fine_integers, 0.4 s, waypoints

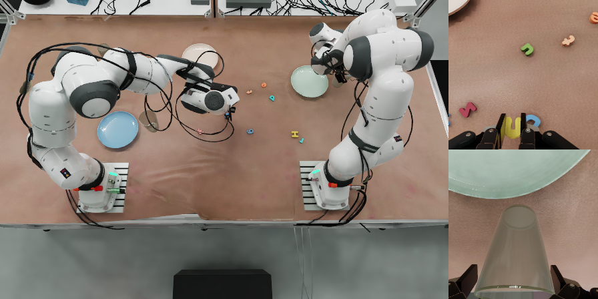R 508 -670 83, -13 -66 -74, 98 -19 -1, 89. L 331 -38 72, 42 -11 -90, -24 -97 0, 22. Camera -276 -23 1193, 33 -2 -94, -2 -100 1
50815,-66985,8290,19779,16398,-7714,8880,33083,-3847,7166,29866,-3667,6800,2174

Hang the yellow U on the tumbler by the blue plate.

49643,-62301,13033,19925,16230,-7764,8879,30358,5942,10116,30809,-5319,867,652
